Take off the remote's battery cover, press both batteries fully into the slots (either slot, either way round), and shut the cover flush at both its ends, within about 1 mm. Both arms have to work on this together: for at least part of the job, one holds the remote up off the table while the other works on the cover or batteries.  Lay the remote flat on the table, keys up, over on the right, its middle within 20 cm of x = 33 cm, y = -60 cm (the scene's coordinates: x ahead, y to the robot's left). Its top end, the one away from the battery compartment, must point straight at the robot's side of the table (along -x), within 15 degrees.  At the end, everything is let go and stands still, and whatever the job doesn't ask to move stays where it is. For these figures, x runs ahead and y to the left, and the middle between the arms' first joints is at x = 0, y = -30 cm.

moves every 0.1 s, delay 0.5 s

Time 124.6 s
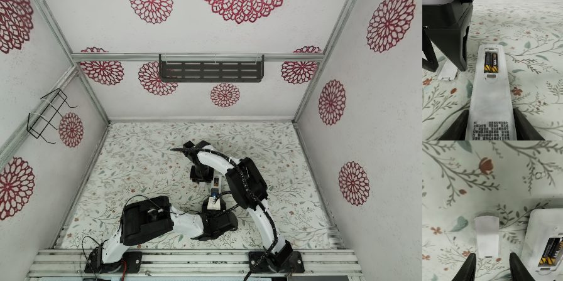C550 R493718365502600498600498491039 L507721347508544590600499491049

hold
R502500499
R502501499
R502501499
hold
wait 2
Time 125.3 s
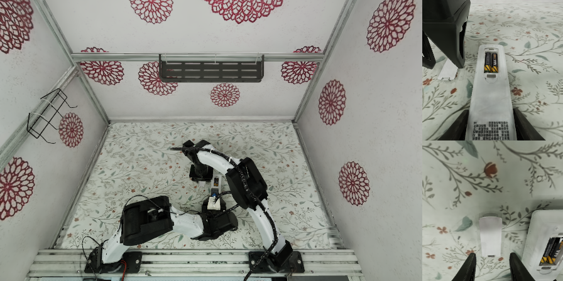C550 R492717365501600499600499491039 L507721347508544590600499491049

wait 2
R500504498
R499506497500499500500
R498509496
R498508496
R498508498501499501500
R498509500
R498509500
R497505502
R497503502
R498502501
R499502500
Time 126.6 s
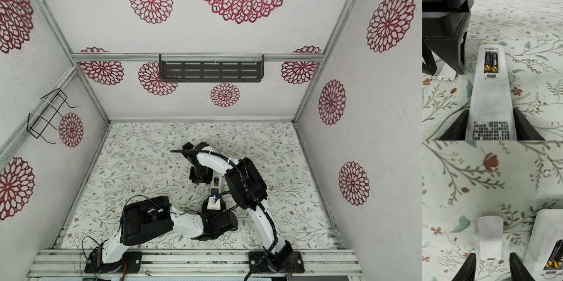C550 R492720364502600498600498492039 L507721347508544590600499491049

R499502500
R499502500
R499502500
hold
hold
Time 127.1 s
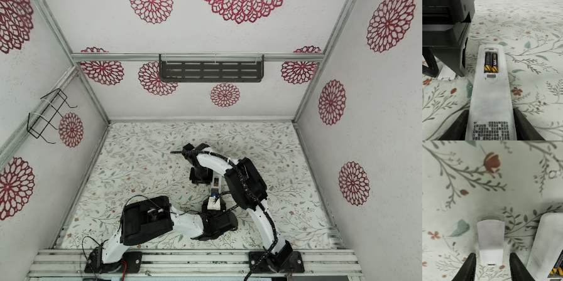C550 R492721364501600499600499492039 L507721347508544590600499491049

R500500500500499500483
R500500500500499500483
R500500500500499500490
hold
hold
hold
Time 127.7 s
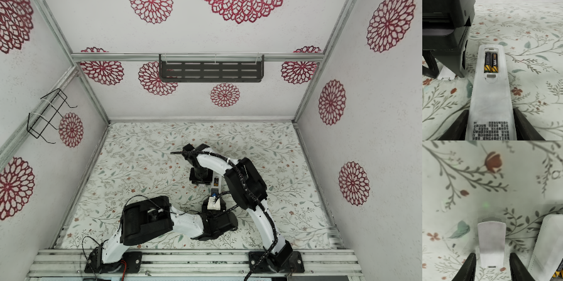C550 R492722364501600500600499492035 L507721347508544590600499491049

R500490500
R500480500
R502470499498500500500
R502461500497500501500
R515463498494500502500
R525470493492500502500
R534476491491500501500
R533480491492500501500
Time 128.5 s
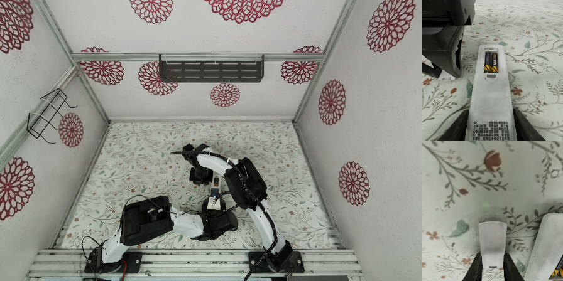C550 R492721364502600499600498493024 L507721347508544590600499491049

R526484491493500502500
R519488491493499502500
R516489492494499502500
R513489494495500502500
R512491494495500502500
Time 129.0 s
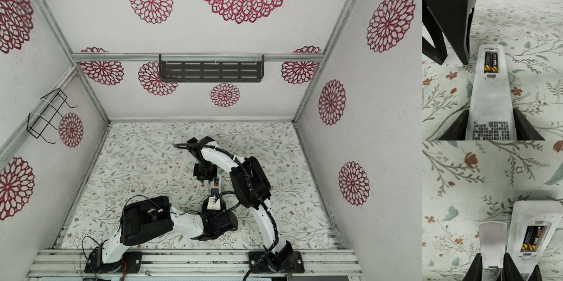C550 R498714364502600492600498493024 L507721347508544590600499491049

R510493494495500502500
R509495495494500502500
R508497494493501502500
R507496495494501502500
R505497496495501501500
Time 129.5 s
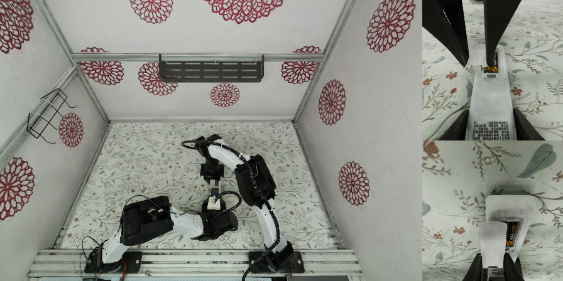C550 R504713362502599484600497494024 L507721347508544590600499491049

R504497496496501501500
R503497497496501500500
R503497497497501500500
R503497498497501500500
R502498499
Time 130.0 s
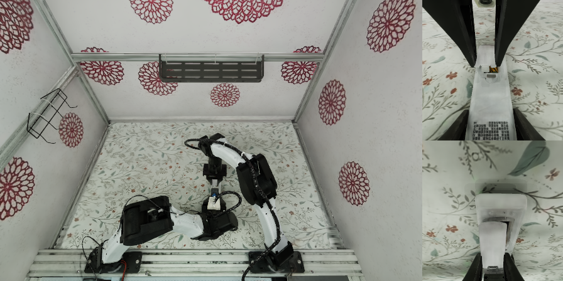C550 R507713361500598480600498494024 L507721347508544590600499491049

hold
hold
hold
hold
hold
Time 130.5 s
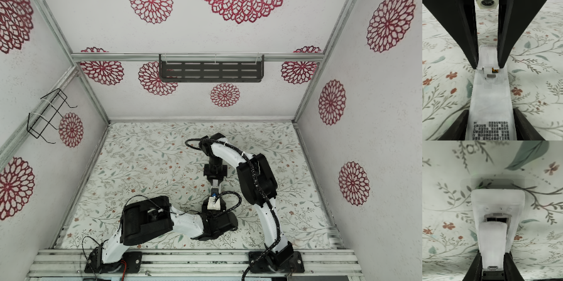C550 R507713360500598478600498494024 L507721347508544590600499491049

hold
hold
hold
R501502502
R501504502
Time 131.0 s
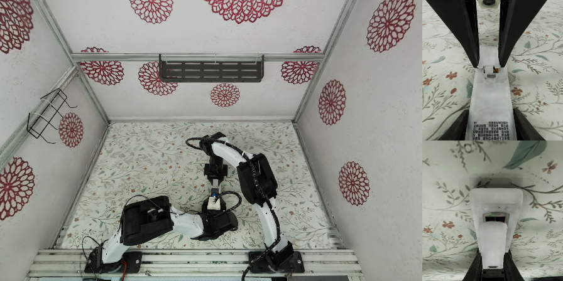C550 R508713360500597477600498493024 L507721347508544590600499491049

R502505503
R503507504500501500500
R502506504
R501504503
R500503502
R500502502
R500502502
R500502502
R499502502
R500501501
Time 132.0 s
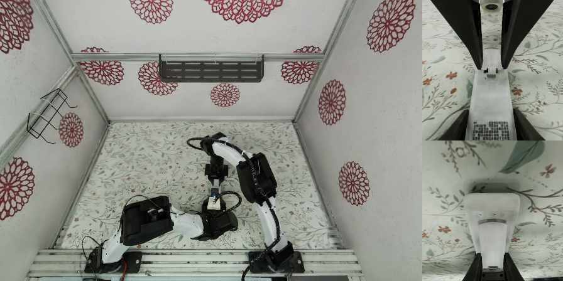C550 R509714361500597476600498493024 L507721347508544590600499491049

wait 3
R500501499500500500516
R500501499500500499516
R501501499500500499509
R501500498
R501500497
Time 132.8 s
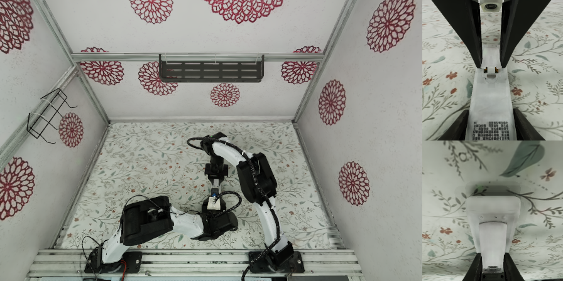C550 R508714362500597477600499493024 L507721347508544590600499491049

R501500497
R500496498507500499500
R500492500514500499500
R500485501522500500500
R497478505527500500500
R494479510523500501500
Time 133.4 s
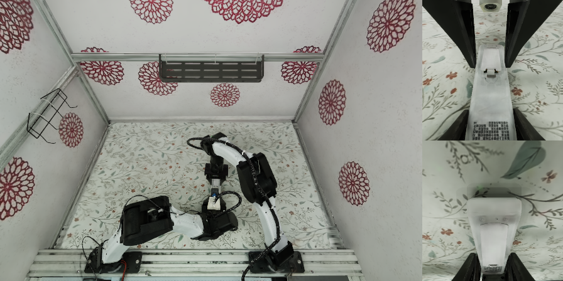C550 R508715362499597477600499493039 L507721347508544590600499491049

R494482516517501502500
R495488517512502502500
R498491512508502501500
R499491509506502500500
R500490508506502500500
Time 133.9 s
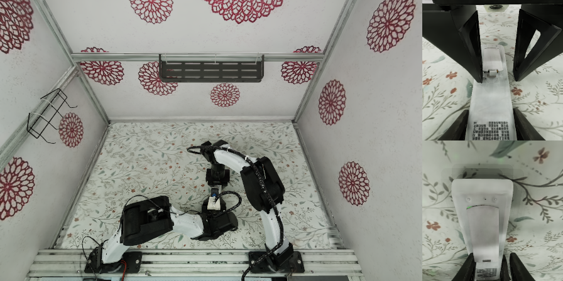C550 R510715357502599489600497494039 L507721347508544590600499491049

R499490507505501501500
R498491505504501501500
R498493503503500501500
R499497502
hold
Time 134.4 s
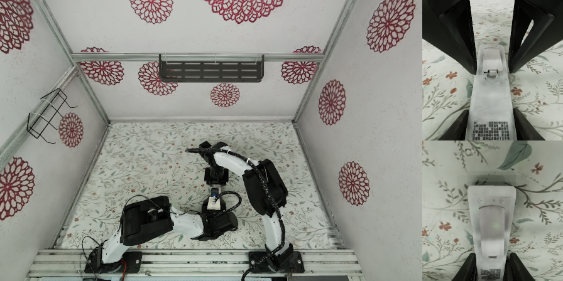C550 R509713359502600497600497493039 L507721347508544590600499491049

hold
hold
R500503500500500500460
R501506501500500500460
R501509501500500500483
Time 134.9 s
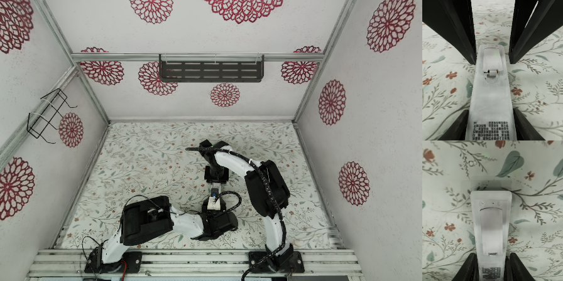C550 R509711360502600501600498492039 L507721347508544590600499491049

R502511500
R503514498
R503514498500500499500
R503512498
R503509498
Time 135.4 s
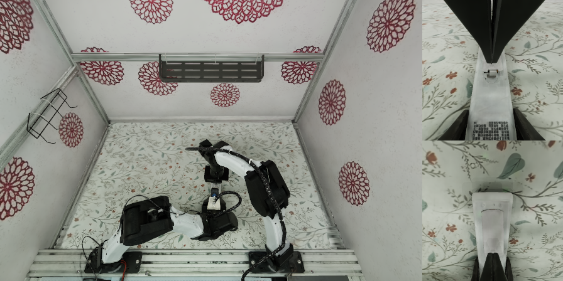C550 R508711361501600502600499492000 L507721347508544590600499491049

R502506499
R502505499
R502505498
R502505497
R502505497
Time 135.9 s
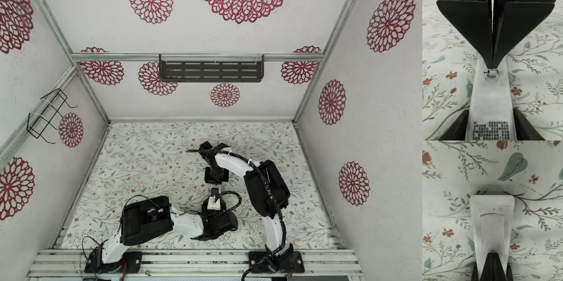C550 R509714361501600503600499492000 L507721347508544590600499491049

R502504498
R501503498
R501502499
hold
hold
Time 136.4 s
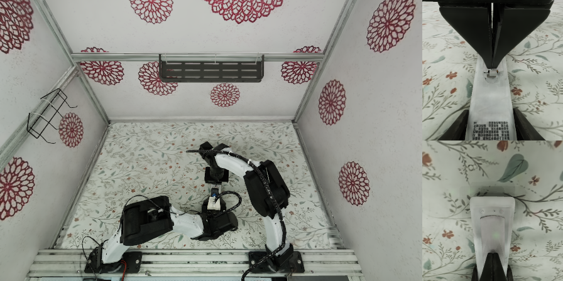C550 R509714361501600503600499492000 L507721347508544590600499491049

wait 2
R499504499
R498506498
R498510499
R499513500
R499516500
R499520500
R501523497498500499500
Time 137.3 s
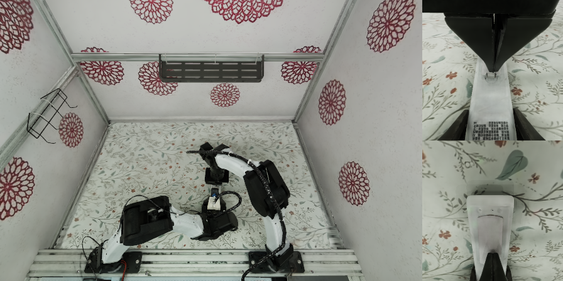C550 R509715361501600503600499492000 L507721347508544590600499491049

R504526494496500497500
R506529491494500496500
R508532488492500495500
R510535485490500494500
R512534483489501493500
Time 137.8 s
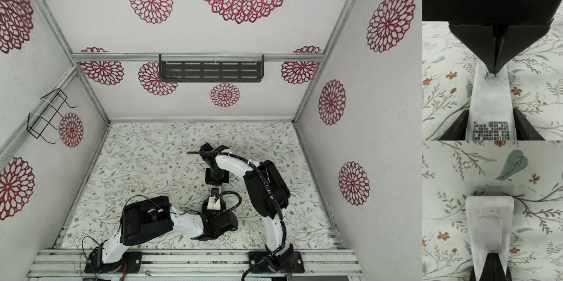C550 R509716361501600504600499492000 L507721347508544590600499491049

R513537480488500492500
R514539478487500491500
R516541477486501491500
R517543475485501490500
R518545473484501489500
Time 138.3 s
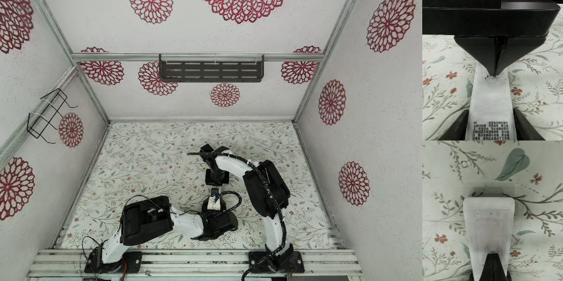C550 R509717361501600504600499492000 L507721347508544590600499491049

R519547472483501489500
R520547471483501489500
R520547471483501489500
R520547471483501489500
R520547471483501489500
R520547471483500489500
R519547471484500489500
R519547471484500489500
R520547471483501489500
R520547471484501489500
R514535479488500492500
R509522486492500495500
R504511493495500498500
R498499500499500500500
R498489500
R498479499
R498480500
R497484501
R498489500
R498490500
R497490501
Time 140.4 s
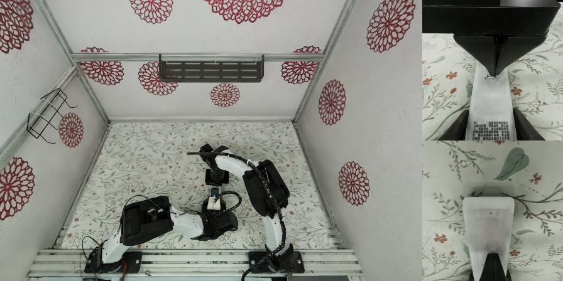C550 R510716360502600503600498492000 L507721347508544590600499491049

R497491502
R497493502
R498495501
R498496500
R498498500
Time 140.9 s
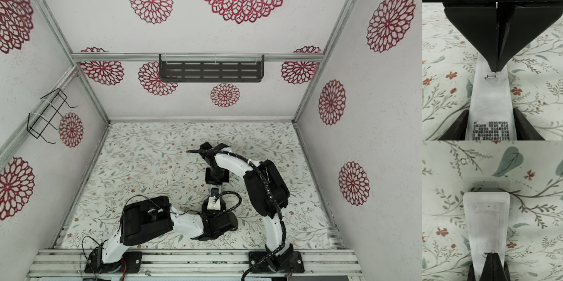C550 R510714360503600501600497492000 L507721347508544590600499491049

hold
hold
hold
R502496501500500508540
R505491501501500514540
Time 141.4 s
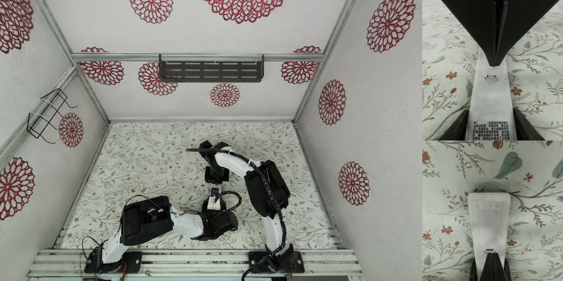C550 R509712361502600502600498492000 L507721347508544590600499491049

R507487501502499520540 L500492500500499498490
R510487503501499522537 L499483501500499497490
R506489504501498523529 L498476501499500489490
R503491503501496524512 L497470502499500481490
R500491501501495525500 L496464503500499473490
R499489502502495525500 L500459507501497467490
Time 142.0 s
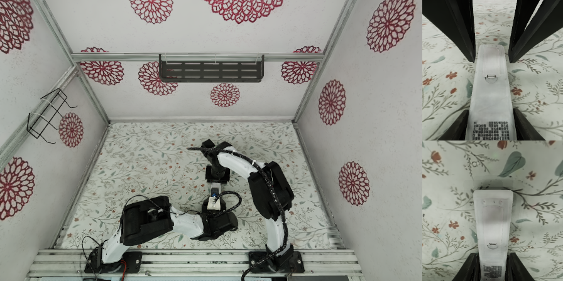C550 R509709360494600503599506492042 L507721347508544590600499491049

R496486503503495526500 L501456510501496463490
R494485502503495526500 L501455511501495461490
R493484501503495526500 L500455511501496461490
R491483501503496526500 L500454510501496460490
R490482501503496527500 L500453510501496460490
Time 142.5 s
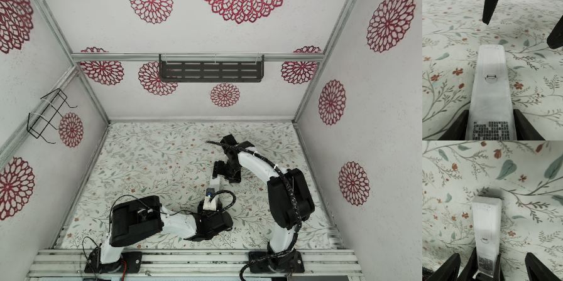C550 R515703361468595505594532489075 L504718344515548586599491488049

R489482501503496527500 L500452510501496459490
R488481501504496528500 L500452511501496459490
R486481500504496528500 L498452511501497459490
R485480500504496528500 L497451510502497459490
R485478501504497528500 L497449510502497458490
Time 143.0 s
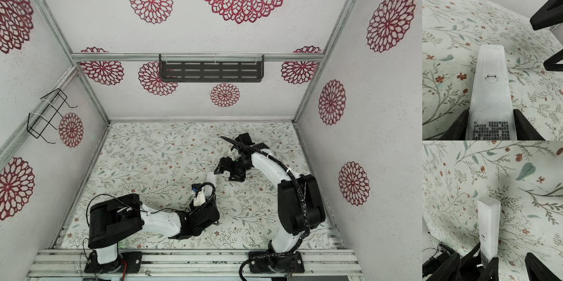C550 R515696362443582507581558490075 L500710345528545585591460491049

R486477502504497528500 L497447509502497458490
R487477502504498529500 L497446510502497457490
R487476503504498529500 L495445509502497457490
R487475502505498529500 L495445509502498457490
R486474503506498529500 L494444508502498457490
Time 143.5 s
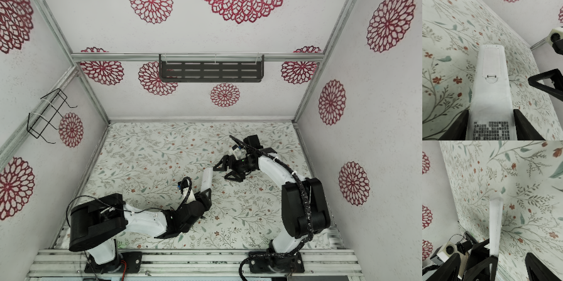C550 R512690362421561507561579492075 L496702346540538584573432496049

R486472504507498529500 L493443508502498457490
R487475504507497524500 L495446507503498462490
R489477504508497520500 L496450506503499466490
R490485503507497516500 L497454506504499470490
R491492500505497514500 L495457505504499472490
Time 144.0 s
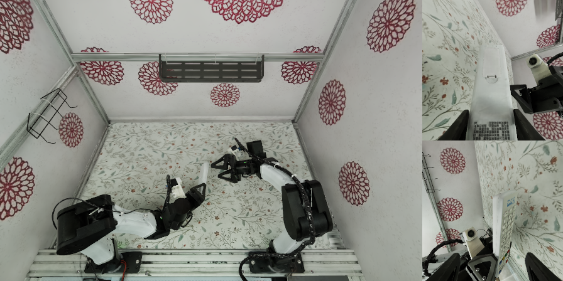C550 R507685362407535509535593491075 L492695347548526584546411501049

R492495499505497513500 L495458505504498474490
R495496498505498509500 L496460505505498477490
R498497497505499506500 L497461505506498480490
R500497496505499503500 L497464504506499483490
R500502496504499502500 L497467504506499484490
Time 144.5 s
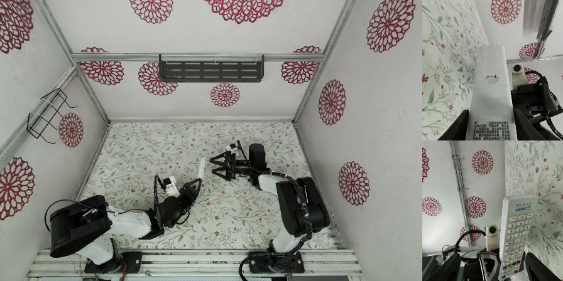C550 R503679364401511510511599494075 L490688348552516584522403505049

R500505497 L497468504506498485490
R500506497 L498467504506498485490
R500507498 L498470504505498487490
R500506499 L498474503505499489490
R500503500 L499481502504499492490
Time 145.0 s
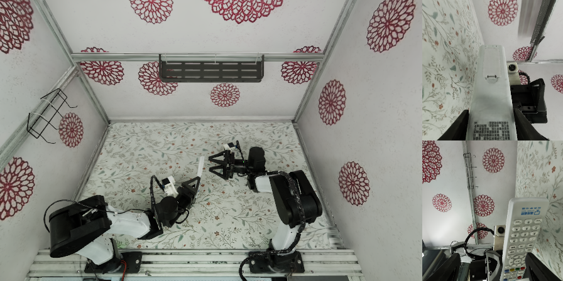C550 R501676364400502509502600496075 L489686349553512584513401505049

L500488501503499495490
L501494501
L501497500
hold
hold
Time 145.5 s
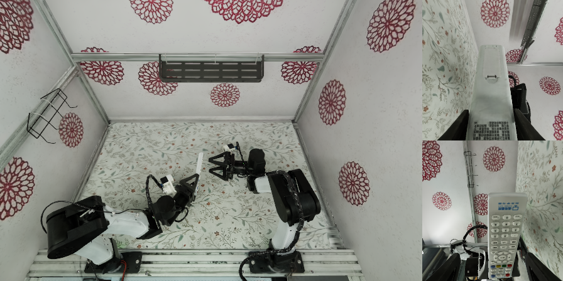C550 R501677363400501508501600498075 L489680350553503585503400502049

hold
hold
hold
hold
hold
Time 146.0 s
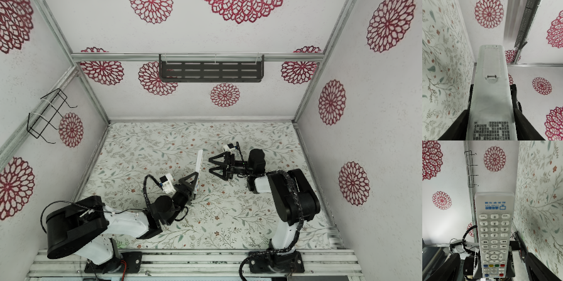C550 R501677363400501508501600499075 L489678350553500585500400500049

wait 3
L501502500
L500503501
L500502501
R493501500 L500502500
R486501501 L501502499
R480500502500501500500
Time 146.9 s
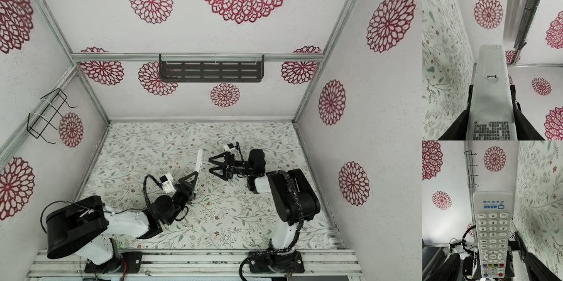C550 R501677363400501508501600499075 L489677350552500585500400500049

R480498506501503500500
R483495510502505501500
R486493513503505501500
R490492513503505501500
R492491512503504502500
R492491511503504502500
R491491510503503501500
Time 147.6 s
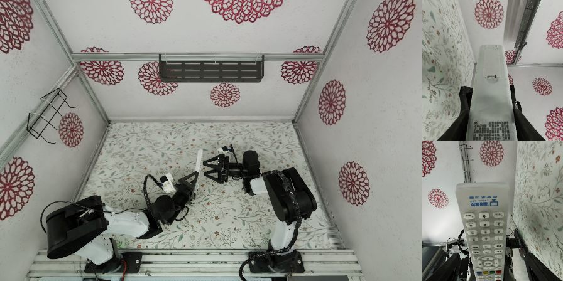C550 R495680361400502505502600496075 L489678350552500585500400500049

R490489509503503502500
R491488510504503502500
R494490510503503502500
R497490509503503502500
R498489509503503502500
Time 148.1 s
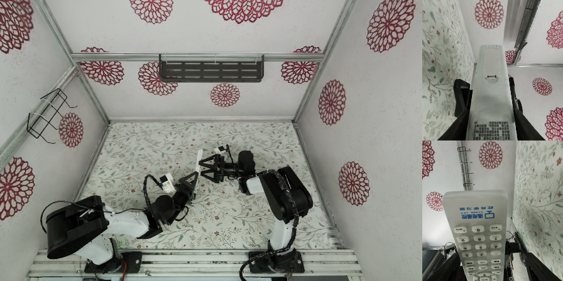C550 R491681362400503507503600496075 L489678350552500585500400500049

R499489508503503502500
R499489508503502502500
R499489508503502502500
R499490507503502502500
R500493504
